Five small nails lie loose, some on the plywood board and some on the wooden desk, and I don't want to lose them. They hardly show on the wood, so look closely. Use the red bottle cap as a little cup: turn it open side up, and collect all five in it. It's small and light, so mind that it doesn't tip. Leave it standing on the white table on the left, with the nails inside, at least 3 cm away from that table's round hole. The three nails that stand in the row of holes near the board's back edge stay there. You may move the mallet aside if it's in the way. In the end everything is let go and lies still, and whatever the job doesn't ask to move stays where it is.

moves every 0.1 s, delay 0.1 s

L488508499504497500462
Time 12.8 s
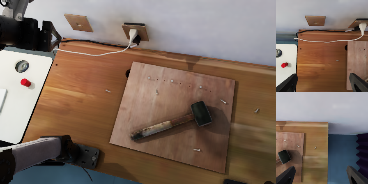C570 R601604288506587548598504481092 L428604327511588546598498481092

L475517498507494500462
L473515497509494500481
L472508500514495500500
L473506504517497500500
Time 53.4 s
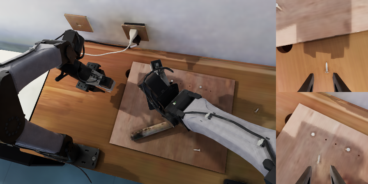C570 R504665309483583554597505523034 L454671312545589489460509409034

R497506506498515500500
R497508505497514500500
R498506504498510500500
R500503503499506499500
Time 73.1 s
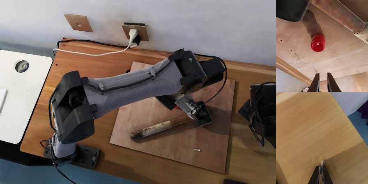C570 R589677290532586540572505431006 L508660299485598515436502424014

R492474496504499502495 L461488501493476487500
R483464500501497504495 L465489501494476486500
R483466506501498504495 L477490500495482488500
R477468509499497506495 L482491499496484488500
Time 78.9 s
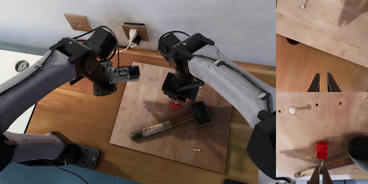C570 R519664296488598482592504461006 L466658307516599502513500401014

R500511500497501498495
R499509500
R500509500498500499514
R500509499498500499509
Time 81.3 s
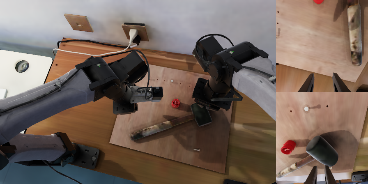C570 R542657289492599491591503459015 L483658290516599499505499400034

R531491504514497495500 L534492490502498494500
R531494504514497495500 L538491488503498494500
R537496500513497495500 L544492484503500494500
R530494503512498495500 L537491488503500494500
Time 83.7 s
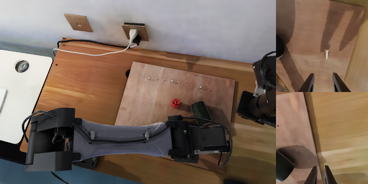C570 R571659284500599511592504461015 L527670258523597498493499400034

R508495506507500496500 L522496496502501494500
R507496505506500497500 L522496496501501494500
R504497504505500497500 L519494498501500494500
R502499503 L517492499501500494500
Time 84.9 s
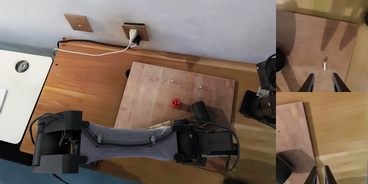C570 R574657285504598518592503461015 L534669257528596499492501400034

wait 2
L504505497500501501500
L509510495500502502500
L508514495500503503500
L504516496500503504500
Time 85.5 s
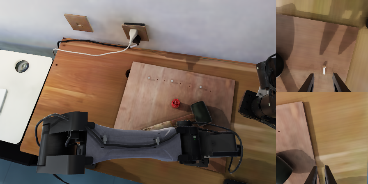C570 R574658285504598518592503461015 L536671256527596499492501400034

L499513499500502503500
L499509499500502502500
L499507499
L499508499500502502500
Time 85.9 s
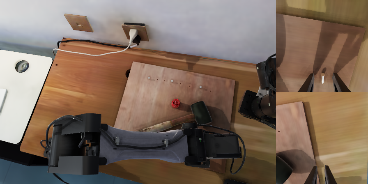C570 R574657285504598518592503461015 L536675255524597499491501400034

L499506499
L498504499
L497504499
L496504499
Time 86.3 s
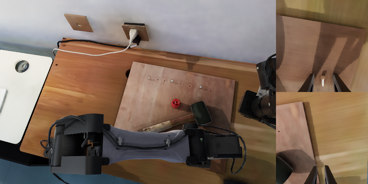C570 R574657285504598518592503461015 L537676255524597499491501400034

L496504500
L496504499
L496504500
L497504500
L496504499
L497504499
L496504500500501502466
L496504500500501502466
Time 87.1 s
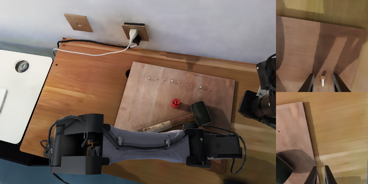C570 R574657285504598518592503461015 L537676255524597499490501401023

L496504502500500502488
L496504502500499502495
L496504501500499502495
L496504501500499502495
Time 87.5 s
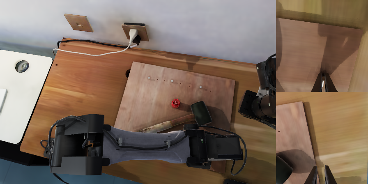C570 R574657285504598518592503461015 L537676255524597498489501401006

L497494501500499499495
L497485501500499497495
L496469503500499492495
L495453506499499487495
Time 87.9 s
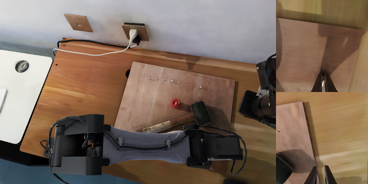C570 R574657285504598518592503461015 L537676255525597498489501401006

L490438516499499480494
L492426525498498472495
L495427533498498468495
L499435534497500466494
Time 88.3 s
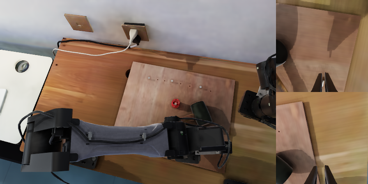C570 R574657285504598518592503461015 L529667260532595499492502400006

L503447526497502469495
L501455525498503470495
L501456527498503469494
L501455526499503469495
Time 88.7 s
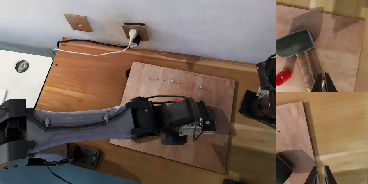C570 R574657285504598518592503461015 L523660271549587498495501400006

L501456529500504467495
L501458529501505465495
L501460527502505467495
L501464528503505466494
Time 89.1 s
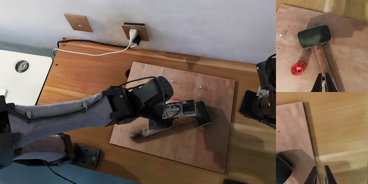C570 R574657285504598518592503461015 L517660282563578497499497400006

L504465525505506465495
L504466522505506467495
L508467517506506469495
L512469513507506471495
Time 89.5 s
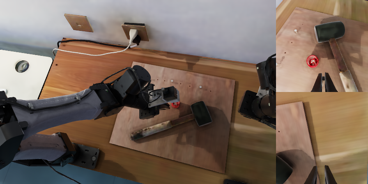C570 R574657285504598518592503461015 L512662291576565497501495400006

L510476510507506475495
L508478507506505479495
L509475506507505480495
L511474505507505481495
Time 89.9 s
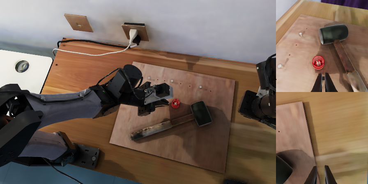C570 R574657285504598518592503461015 L511664294583556497499495400006

L509476504506504482495
L508478503505503484495
L507479503505503484494
L507478503505502485495
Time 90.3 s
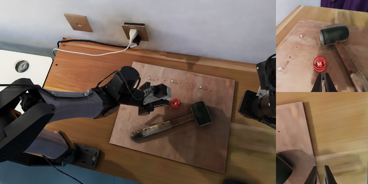C570 R574657285504598518592503461015 L512665294587550497498497400006

L507476503504502486495
L507473503504502487494
L507471503504502488495
L506473502503502489495
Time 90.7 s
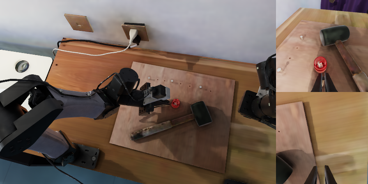C570 R574657285504598518592503461015 L512666295588547497497499400006

L505475501502502490495
L505476501502502490495
L504478501502502492495
L503482501503501493495
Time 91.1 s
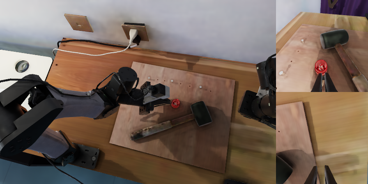C570 R574657285504598518592503461015 L513664295590543496496499400006

L502485500503501495495
L502489501502500497495
L501493501
L500498501
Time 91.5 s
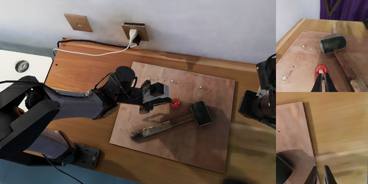C570 R574657285504598518592503461015 L514660295592539496495501400006

hold
hold
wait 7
L508502502500501500495
L517501503501502500495
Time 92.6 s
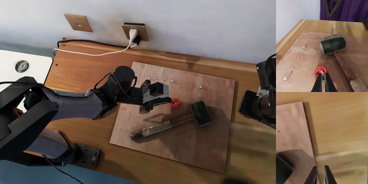C570 R574657285504598518592503461015 L514659295592538496495501400006

L524501503501504500495
L527505504501504500495
L519510500499503502495
L510511498499502502495
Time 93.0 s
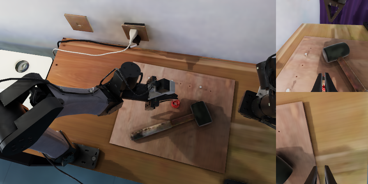C570 R574657285504598518592503461015 L519657297593536495493503400006

L505509498
L505509499
L505509499
L505509499
L504515499498501503495
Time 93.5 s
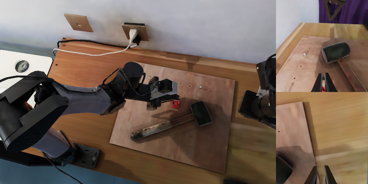C570 R574657285504598518592503461015 L520659297593537493492502400006

L503518500497501504495
L502514501498500503495
L501508500
L501502500
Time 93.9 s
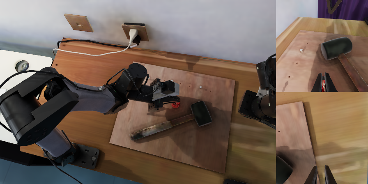C570 R574657285504598518592503461015 L521664296591540492492499400006

hold
L501501500501500500540
L501501500500500500540
L501501500500500500535
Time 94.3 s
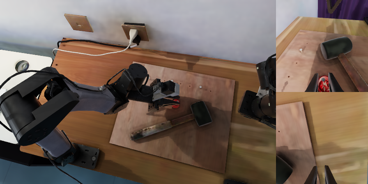C570 R574657285504598518592503461015 L521664296591541492491499400032

L500501501500500500509
hold
hold
hold
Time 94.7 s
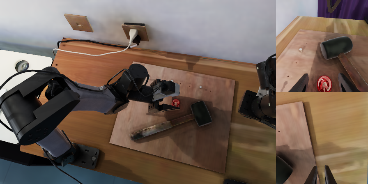C570 R574657285504598518592503461015 L521664296591541492491499400053

hold
L499502501501498506500
L498504501502496511500
L496506500503494517500
L494504499503494519500
L492502501503493520500
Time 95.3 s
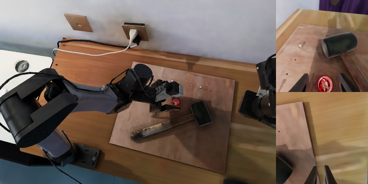C570 R574657285504598518592503461015 L522667296586550495495498400053

L491505502503492522500
L488508500502492523500
L487509499502492524500
L487507500501494518500
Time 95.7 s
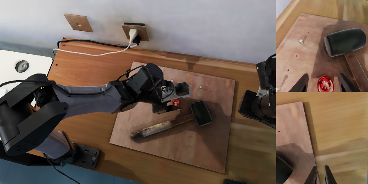C570 R574657285504598518592503461015 L522668297575566501502500400053

L487505500501496512500
L488506500499497508500
L490507499499499506500
L494505499499499504500
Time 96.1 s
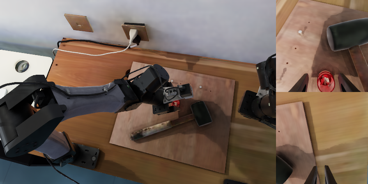C570 R574657285504598518592503461015 L521671297567574504505501400053

L495506499499500503500
L496505499499500503500
L496505499499500503500
L496503499
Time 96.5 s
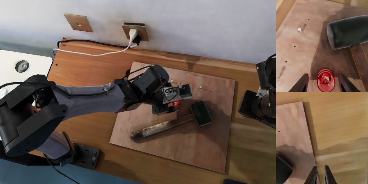C570 R574657285504598518592503461015 L520672297566575504506501400053

L496503499
L496503499
L496503499
L496503499499500502466
L497502499500500501466
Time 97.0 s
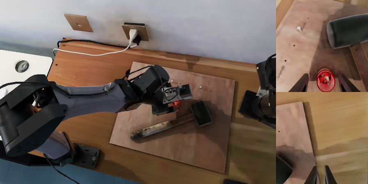C570 R574657285504598518592503461015 L520673297565576504506500400045

L498501500500500501482
L499500500500500501494
L499500500500500500494
L499500500500500500494
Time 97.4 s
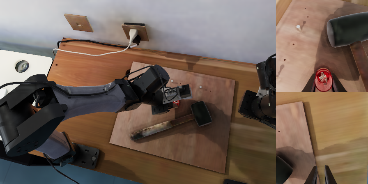C570 R574657285504598518592503461015 L519673297565576504506500400026

L499493500500500500504
L500486499
L486481502500499500500
L472477505501498499500
L470476505501498498500
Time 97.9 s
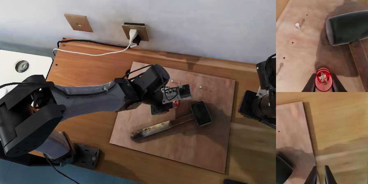C570 R574657285504598518592503461015 L518671297563578503506499400026

L462482505501497498500
L458491501499496500500
L452495499498496500500
L465494497498498499500
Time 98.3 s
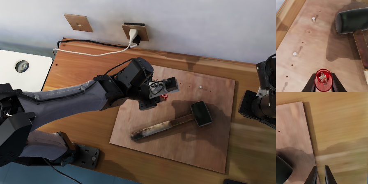C570 R574657285504598518592503461015 L507666301563577510513502401026

L466493497498498498500
L464494497498498497500
L455495498498496498500
L466496496498498498500
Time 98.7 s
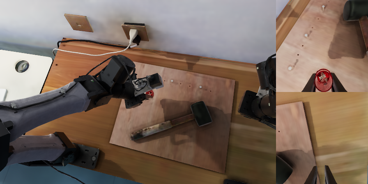C570 R574657285504598518592503461015 L495664304562577514520502402026

L468496495498499498500
L465498494497499497500
L457499496497497498500
L468498493498499497500
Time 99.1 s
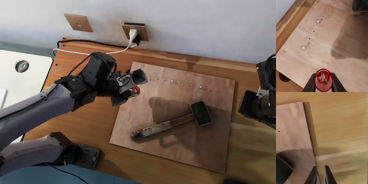C570 R574657285504598518592503461015 L483663307561577519527502404026

L470498492498500497500
L467500491497500497500
L459500494497498497500
L471500491498500497500
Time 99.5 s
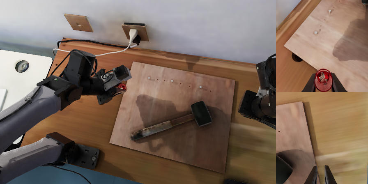C570 R574657285504598518592503461015 L470662310559577523534503406026

L473500488498501497500
L470501488497501497500
L462500492497498496500
L474500491498500496500
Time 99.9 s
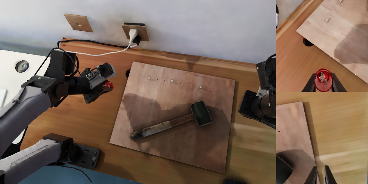C570 R574657285504598518592503461015 L458662312557578527540503408026

L477497491499502495500
L475495494500501495500
L466495499500499495500
L478494498500501495500
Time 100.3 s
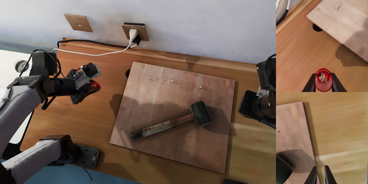C570 R574657285504598518592503461015 L446663312555578530545502411026

L479494498500501495500
L477493498500500494500
L468494501500498494500
L479494499500500494500
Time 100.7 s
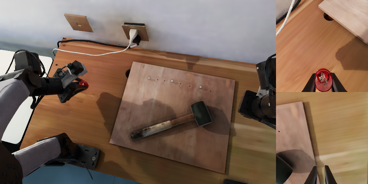C570 R574657285504598518592503461015 L434663314552579532550502413026

L481494498501500494500
L478494498501499493500
L469494501500496493500
L480494500500498494500
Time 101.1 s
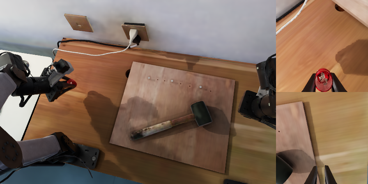C570 R574657285504598518592503461015 L422663316551579535554503416026

L482494500501499494500
L479495499501498493500
L469497501500495492500
L480496500500497493500
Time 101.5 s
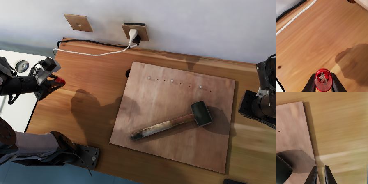C570 R574657285504598518592503461015 L410663318548579538558504419026

L482496501501497493500
L480496501501496493500
L470498503500494492500
L480497501500495492500
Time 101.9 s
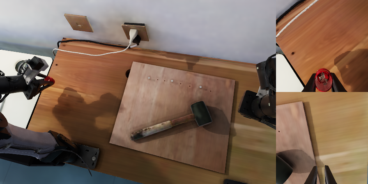C570 R574657285504598518592503461015 L399664320546579541562505422026

L482498501500496492500
L481499501500495492500
L471501503500494492500
L480501501500495492500
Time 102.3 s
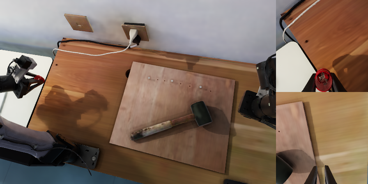C570 R574657285504598518592503461015 L387665323544579544566505425026

L486504500500496492500
L491507499500497491500
L489509500500496491500
L490508500500496492500
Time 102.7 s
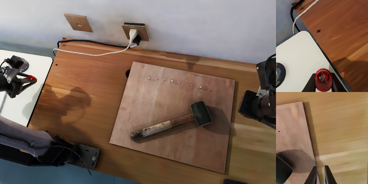C570 R574657285504598518592503461015 L378668324542579545569505428026

L494505500501497493500
L496503501502498493500
L499501501502498494500
L503502500501498493500
